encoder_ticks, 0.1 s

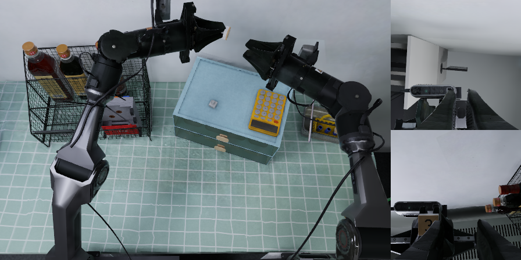R joints -3 89 -85 88 53 4, 429 -127 437, 59 80 -5, -9 1 -100, 24. L joints -20 125 -147 -66 58 -38, 456 -53 467, 32 -94 -10, 7 -9 99, 6. Camera -1 1 937, 43 -1 -90, 0 -100 1
2015,3065,1086,3045,2654,2091,24,1816,3470,370,1298,2711,1615,6

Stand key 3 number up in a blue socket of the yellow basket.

2027,3044,1094,3078,2642,2093,24,1816,3470,370,1298,2711,1615,2
